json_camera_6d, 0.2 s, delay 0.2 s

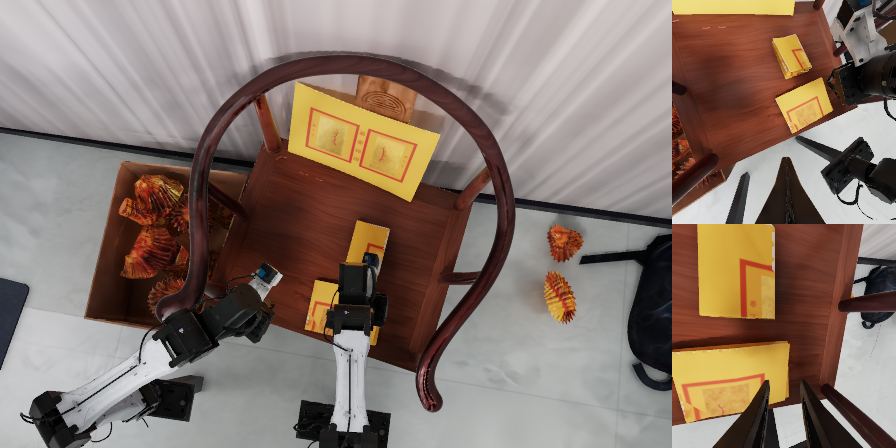R 83 175 1267, 31 0 95, 94 16 -30, 34. L -137 169 1162, 48 -8 88, 76 54 -36, 0. Camera 1374, 0 -21 -98
{"right": {"position": [0.083, 0.175, 1.267], "rotation": [0.152, -0.987, -0.052, 0.939, 0.161, -0.305], "gripper": 0.034}, "left": {"position": [-0.137, 0.169, 1.162], "rotation": [0.445, -0.837, -0.320, 0.758, 0.542, -0.363], "gripper": 0.000}}

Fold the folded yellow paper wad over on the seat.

{"right": {"position": [0.094, 0.211, 1.277], "rotation": [0.116, -0.987, -0.110, 0.954, 0.141, -0.264], "gripper": 0.034}, "left": {"position": [-0.087, 0.179, 1.217], "rotation": [0.420, -0.841, -0.341, 0.691, 0.540, -0.480], "gripper": 0.000}}
